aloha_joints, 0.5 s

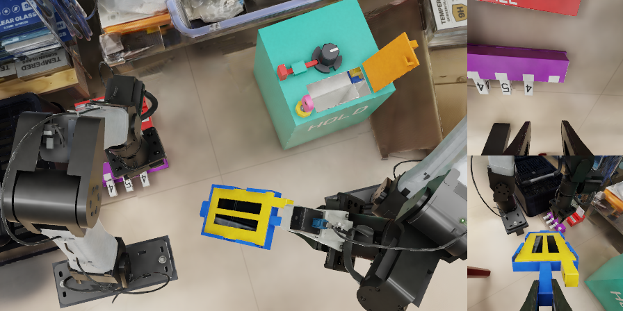R joints 128 38 41 -63 47 51, 3 -57 376, 36 72 -60, 90 -43 1, 14. L joints -19 107 36 -26 7 -27, 189 165 106, -15 -8 -99, 16 -99 6, 33. Camera -8 36 1157, 16 -4 -99, -23 -97 0
[-0.325, 1.870, 0.631, -0.450, 0.126, -0.471, 0.36, 2.239, 0.665, 0.716, -1.096, 0.814, 0.883, 0.15]

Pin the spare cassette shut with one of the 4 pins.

[-0.314, 1.997, 0.530, -0.239, 0.057, -0.380, 0.28, 2.239, 0.665, 0.716, -1.096, 0.814, 0.883, 0.00]
